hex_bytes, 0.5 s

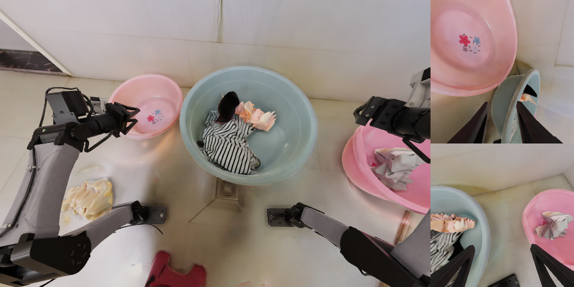R 434 354 214, 25 77 58, 92 0 -40, 91. L -307 480 302, 39 65 65, 49 -75 45, 46. Camera 728, -1 93 37, 100 1 0

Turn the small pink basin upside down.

8008008008008008000139B25A46D36D981A68E810
